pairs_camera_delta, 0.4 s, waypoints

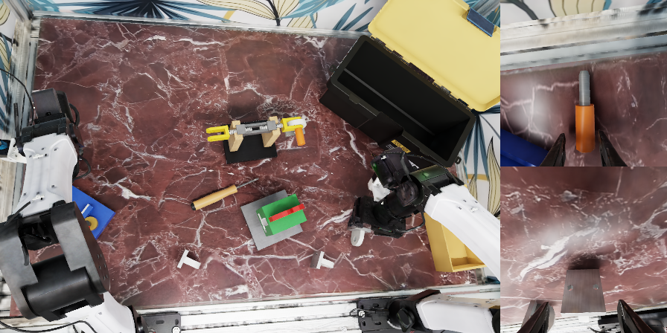R 273 145 856, -23 47 85, 95 28 10, 64. L -428 -2 797, -52 20 83, 5 -96 27, 31. Camera 857, 17 -24 -96

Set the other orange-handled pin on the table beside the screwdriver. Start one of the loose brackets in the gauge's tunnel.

R: position x=-2 y=+4 z=+8 rotation rx=-0.9 ry=-0.5 rz=+0.5 grip=+1 | L: position x=-5 y=-3 z=+1 rotation rx=+0.5 ry=-0.1 rz=+0.7 grip=+1
